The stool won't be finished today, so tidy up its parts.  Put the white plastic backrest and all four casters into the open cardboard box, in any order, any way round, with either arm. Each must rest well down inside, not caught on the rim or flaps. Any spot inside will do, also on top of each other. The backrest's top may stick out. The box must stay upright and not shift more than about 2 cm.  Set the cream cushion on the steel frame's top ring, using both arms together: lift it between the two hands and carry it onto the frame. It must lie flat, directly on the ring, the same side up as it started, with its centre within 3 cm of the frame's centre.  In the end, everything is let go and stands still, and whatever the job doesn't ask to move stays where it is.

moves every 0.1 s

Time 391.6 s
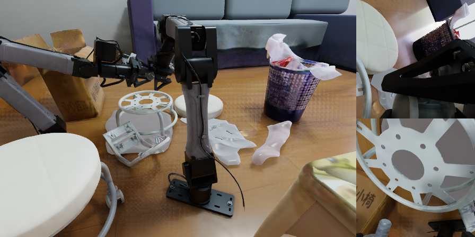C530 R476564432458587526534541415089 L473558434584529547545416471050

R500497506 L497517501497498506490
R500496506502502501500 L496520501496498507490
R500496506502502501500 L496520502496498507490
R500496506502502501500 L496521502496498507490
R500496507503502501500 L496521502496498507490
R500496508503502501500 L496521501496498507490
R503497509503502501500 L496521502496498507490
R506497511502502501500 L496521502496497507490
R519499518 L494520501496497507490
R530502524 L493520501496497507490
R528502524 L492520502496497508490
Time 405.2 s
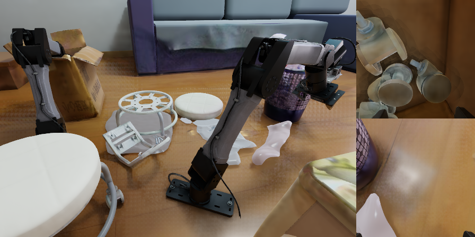C530 R634574401555578530550498413092 L370600474526596508594473520062

L511503466484500495500
L511503466484500495500
L511503466484500495500
L511503466484500495500
L510502468484500495500
L509500472486500496500
L507499477488500496500
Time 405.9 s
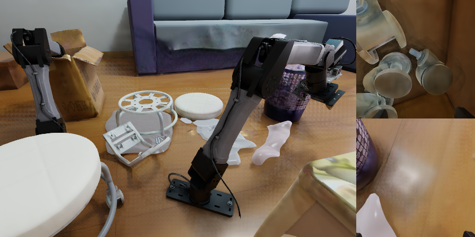C530 R634574401555578530550498413092 L371601471528596502594472521062

L506500480490500497500
L506500481491500497500
L505500482491500497500
L505500482491500497500
L506500482491500497500
L506500482491500497500
L505499482491500497500
L505499482491500497500
L505500482491500497500
L505500482491500497500
L505499482491500497500
L504498484492500498500
L502497487493499499500
L495492496497499504500
L489487505500498509500
L482481518506497514500
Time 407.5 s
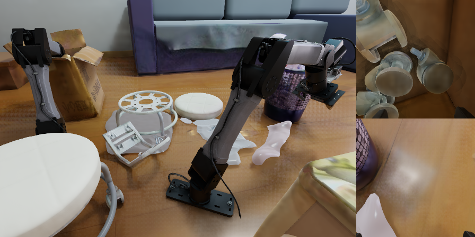C530 R634574401555578530550498413092 L370601471527596502594473521062

L476476528510495517500
L479479523509495515500
L479475527511495516500
L479471532514494517500
L477460539518493519500
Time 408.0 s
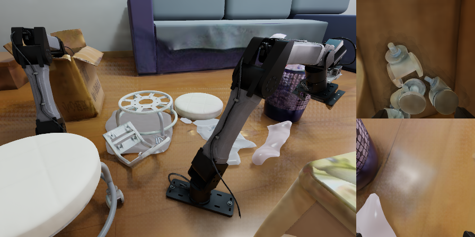C530 R634574401555578530550498413092 L363595483511598518596485522062

L475452542521492519500
L474444540523491519500
L474438538524491518500
L476431533525491518500
L477424531526491518500
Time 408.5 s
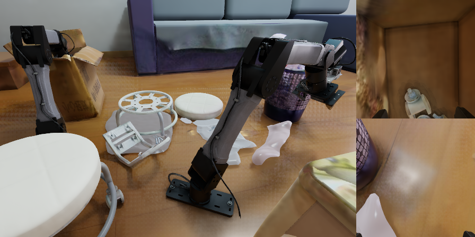C530 R634574401555578530550498413092 L356582497494591542597495525062

L479419526526491518500
L479415524526491518500
L482413519526490518500
L484411515526490517500
L488429508520491513500
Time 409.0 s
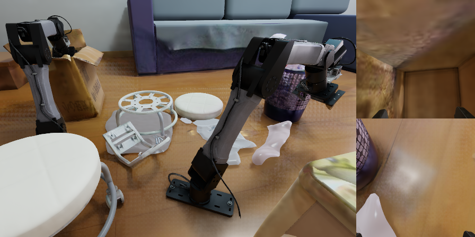C530 R634574401555578530550498413092 L351561506478575562595504530062

L494425507521491513500
L500421506522491513500
L517417508523492511500
L515427504521493508500
L522428503521493507500
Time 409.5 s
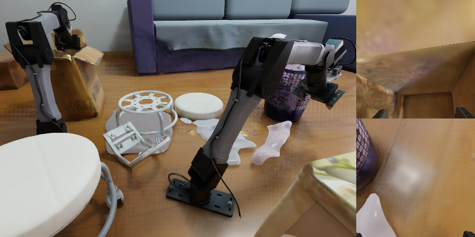C530 R634574401555578530550498413092 L356545510470562573594508532062

L525441500517494504500
L534448501516495502500
L539454500514497500500
L524460497512495500500
L522463495511495499500
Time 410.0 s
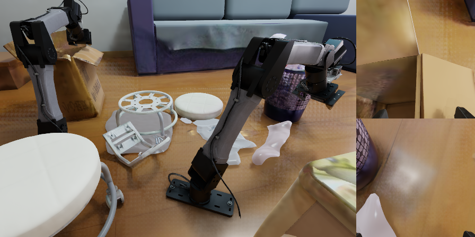C530 R634574401555578530550498413092 L372538513473556579596506529062

L524469494509495498500
L533474494508497497500
L528474493507497498500
L526478492506497497500
L526481491505497497500
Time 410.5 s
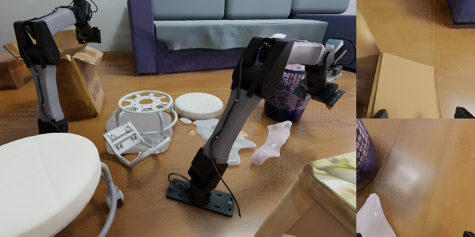C530 R634574401555578530550498413092 L386536513478554581597502525062

L533486490503498497500
L527487490502498498500
L525490489501497498500
L525493489501497497500
L531497488500498497500
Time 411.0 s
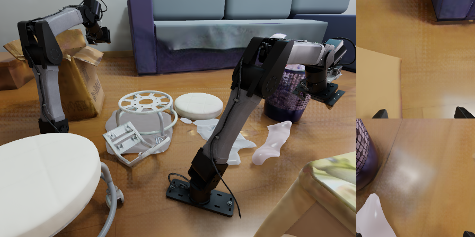C530 R634574401555578530550498413092 L401537511486556582598498519062

L526497490500498498500
L525500488498497499500
L524503488497497499500
L531505487497498499500
L524503489498498499500
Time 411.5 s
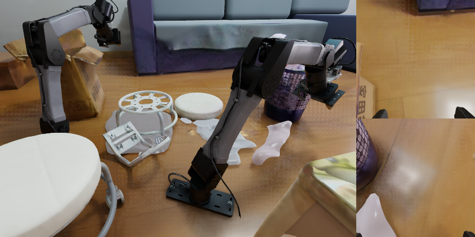C530 R634574401555578530550498413092 L416539507494559581599495511062

L523503488498497499500
L523504487498497499500
L530507484497498500500
L524506487497498500500
L522508486497497501500
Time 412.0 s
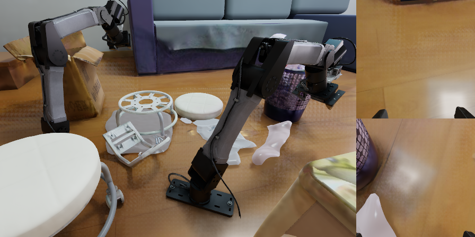C530 R634574401555578530550498413092 L430543502500562578600493505062

L521508485497497501500
L527507481497498501500
L521506484497498501500
L520508483497497501500
L519508482497497502500
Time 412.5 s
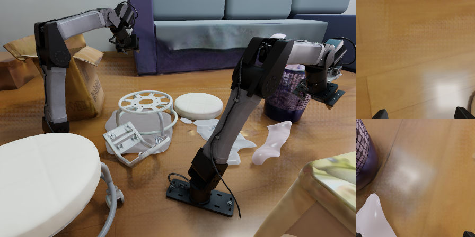C530 R634574401555578530550498413092 L442547495506566575600491500062

L524508478497498502500
L520507481497498502500
L518508481497497503500
L517508479498497503500
L522507475498498503500
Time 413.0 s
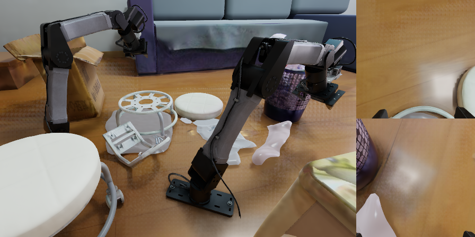C530 R634574401555578530550498413092 L454551487510570571599491494062

L517504479499498502500
L515507479498497503500
L514510478498497504500
L518512473497498505500
L514509477498498505500
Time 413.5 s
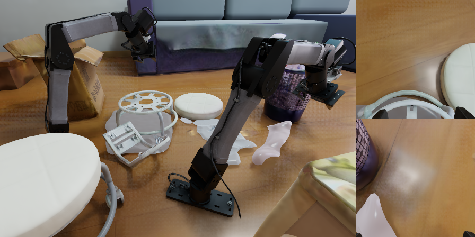C530 R634574401555578530550498413092 L466554476515573567599490488062

L512510476498497505486
L511508475499497505486
L514508471499498505492
L511507476500498505500
L509509476500497505500
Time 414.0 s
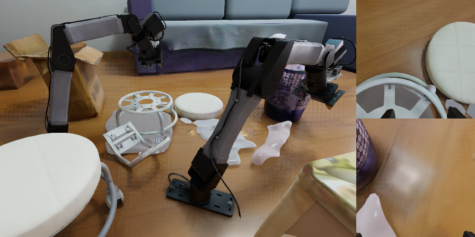C530 R634574401555578530550498413092 L475558465519576563598491482049

L508509474500497506500
L510511468499498506500
L507511474500498506500
L504511474500498507500
L503511473500497507500
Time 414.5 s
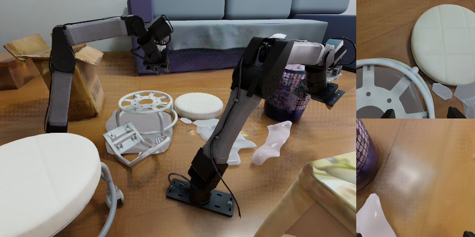C530 R634574401555578530550498413092 L483560453522578559597491477049

L505514467500498508500
L503513473501498508500
L501512473501498508500
L499511473502498508500
L501513468502498509500
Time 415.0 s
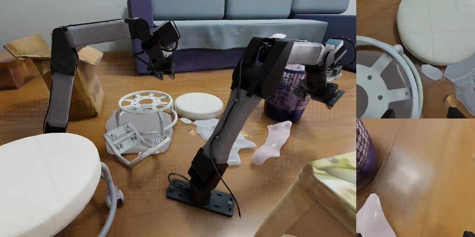C530 R634574401555578530550498413092 L489564439523580555595492471049

L499511473502498508500
L497512473503498509500
L495509473503498508500
L496509468504499508500
L495509473504499508500
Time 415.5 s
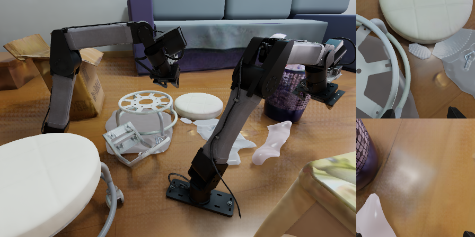C530 R634574401555578530550498413092 L493568426523582552594495466049

L494510473505499508500
L492511473505499509500
L491513468505499509500
L491511474505499509500
L489511474506499509500
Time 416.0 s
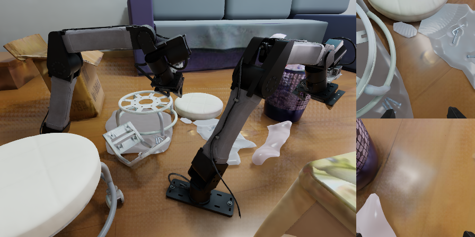C530 R634574401555578530550498413092 L496571408525584548591497459049

L487511475507499509500
L487511470507500509500
L487509475507500509500
L485510476508499509500
L483509476509499508500
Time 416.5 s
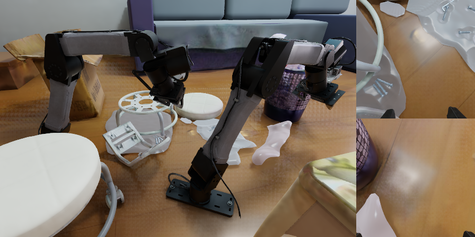C530 R634574401555578530550498413092 L496575394525585547588500453049

L483508471509500508500
L484507477509500508500
L482508479510500508500
L480507479510500508500
L479506474511501507500
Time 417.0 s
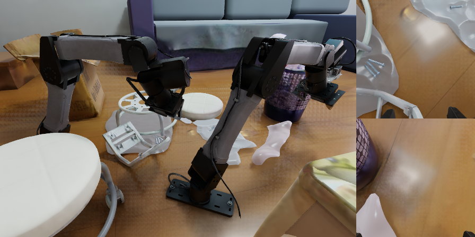C530 R634574401555578530550498413092 L494578379525585546585504447049

L480506480511501507500
L478507481512501507500
L477508484512501508500
L476507484513501508500
L478506486513501507500
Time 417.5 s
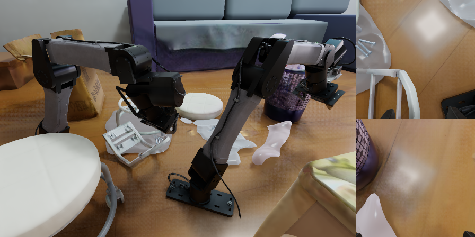C530 R634574401555578530550498413092 L490581365525585546581508441049

L479504491513501506500
L480502498512500505500
L481501502512499505500
L482500504512499505500
L484499505512499504500
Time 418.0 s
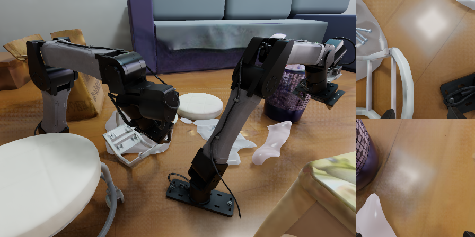C530 R634574401555578530550498413092 L486583358525585546578510439049

L485499506513499505500
L485500506513499505500
L486499509513499505500
L487496509512499503500
L488495509512500503500
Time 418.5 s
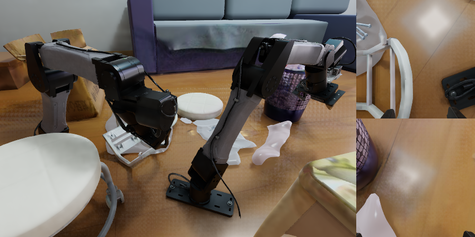C530 R634574401555578530550498413092 L485585355524585547578513438049

L488495510512499503500
L489495511511499503500
L489495513511499503500
L490495514511499503500
L490495514511499503500
L490495514511499503500
L490495514511499503500
L490495514511499503500
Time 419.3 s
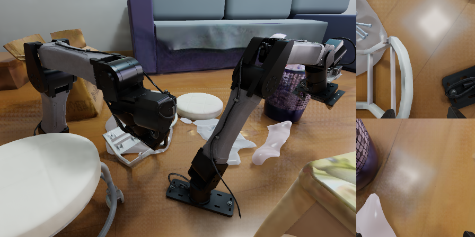C530 R634574401555578530550498413092 L484584355524585548577513438049

L491495512510499503500
L492497510509499502500
L495498507506499502500
L496498506505499501500
L496499505504500502500
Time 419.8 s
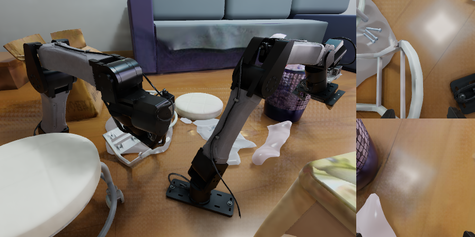C530 R634574401555578530550498413092 L483584357523582553578518439049

L497499504503500501500
L497499504503500501500
L497499504503500501500
L497499504503500501500
L497498504503500501500
L497498504503500501500
L497498504503500501500
L497498504503500501500
L497499504503500501500
L497499503
L498499502
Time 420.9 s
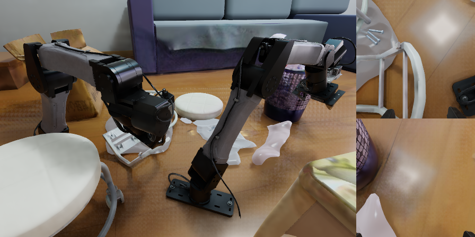C530 R634574401555578530550498413092 L482583358523581555578519440049

L498499502
L498500501
hold
L499501502501500502500
L500503503502500502500
L503510505503500505500
L506516508505500508500
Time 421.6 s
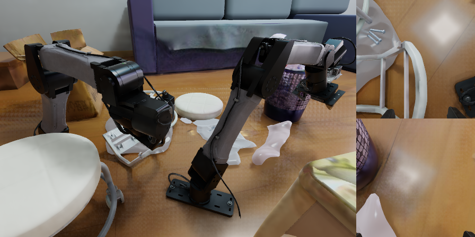C530 R634574401555578530550498413092 L482584358521580555577521440049

L509520511506501510500
L511520513506501511500
L509509513504501507500
L507506514502501505500
L505504513502501503500
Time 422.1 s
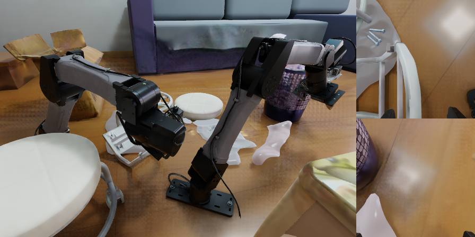C530 R634574401555578530550498413092 L485593360512579560574533442049

L505503511
L505507511
L505510511
L505509509
L507505507
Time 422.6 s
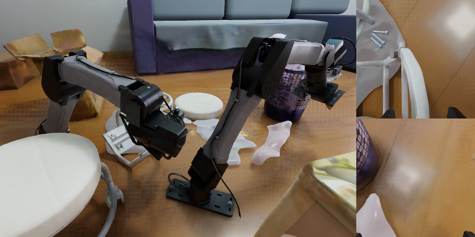C530 R634574401555578530550498413092 L485596363510578562573537442049

L508502505
L507501504
L507500504
L506499504499501498495
L506499504499501499495
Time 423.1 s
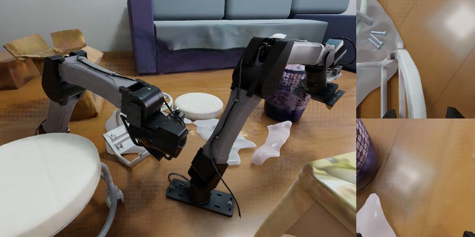C530 R634574401555578530550498413092 L485597363510578562573536442047

L506499504499501499494
L506497504499500498494
L506497504499500498494
L506497504499500498494
L506497503499500498494
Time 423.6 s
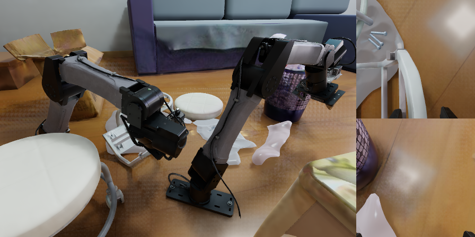C530 R634574401555578530550498413092 L485597363510578562572537442036

L506497503499500498494
L506497503499500498494
L506497503499500498494
L506497503499500498494
L506498503
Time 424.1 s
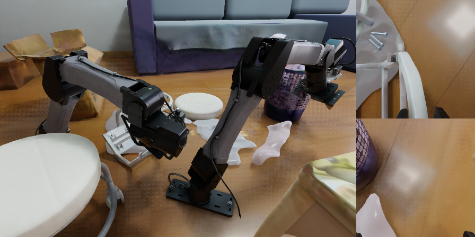C530 R634574401555578530550498413092 L485597364510578562573537442025

L505497501
L504497500
L503497499
L503497499
L503498499
L503498500
L503500501
L503502503
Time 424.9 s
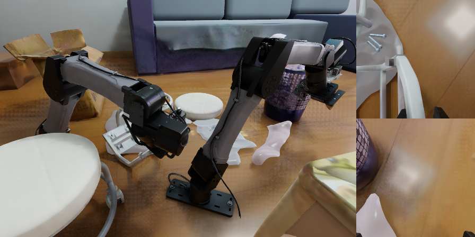C530 R634574401555578530550498413092 L486597365511578562573536442024

L503505505
L502507507
L502504505
L502500502
L501497500499501498495
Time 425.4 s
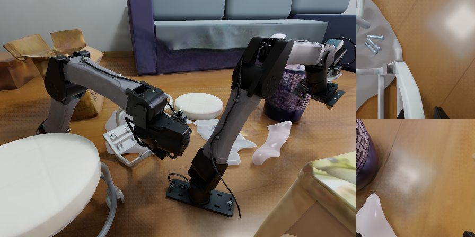C530 R634574401555578530550498413092 L487600366510578562573536442024

L500497500499501498495
L500497500500501499494
L500495500500500498494
L500494500499500498494
L500494500499500498494
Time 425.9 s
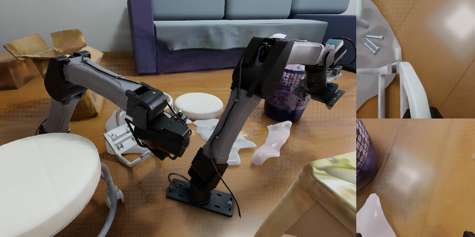C530 R634574401555578530550498413092 L487600366510578562573537442016

L500494499499500498495
L500494499499500498495
L500495499499500498507
L500495499
L500495499
